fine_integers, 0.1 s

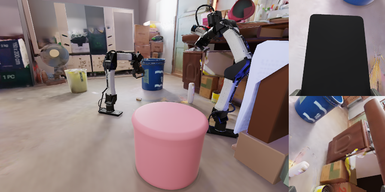R 228 -223 546, 84 44 -31, 49 -42 76, 94. L 412 307 237, 60 -2 -80, 36 -89 29, 74. Camera -900 -239 512, 88 34 -32, 36 -93 0
22765,-22269,54560,17869,15223,16675,9356,41181,30695,23738,27511,6598,9035,7367

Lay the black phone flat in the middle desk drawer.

21207,-18282,53307,21716,16887,18260,9400,40796,21743,32383,25376,1887,9658,3286
